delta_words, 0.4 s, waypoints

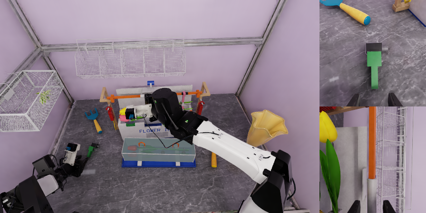R -53 468 459, -47 32 82, -3 -94 34, 30. L -383 763 345, 23 58 78, 96 0 -29, 36. Camera 809, -1 74 67, 100 1 0

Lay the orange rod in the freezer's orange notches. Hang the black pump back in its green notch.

R left 17 down 8 away 22 tipaway 0 open 1 L right 9 down 20 away 24 ccw 1 close 1
